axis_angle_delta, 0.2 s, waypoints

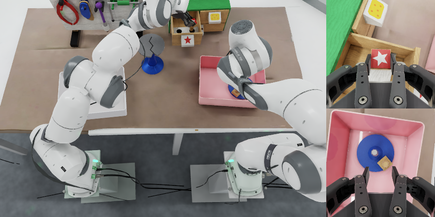R 355 -367 167, 2 -30 -95, -100 -6 0, 46. L 665 -150 180, 19 -59 -78, -95 -31 1, 38. Camera -192 -12 1110, 38 1 -92, 0 -100 -1

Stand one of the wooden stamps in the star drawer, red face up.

right position: -1.2 -1.2 -1.3; rotation: -0.99 -0.12 -0.01 4.4; gripper: 4.6
left position: -0.3 -0.1 0.6; rotation: -0.79 -0.41 0.46 1.3; gripper: 0.0
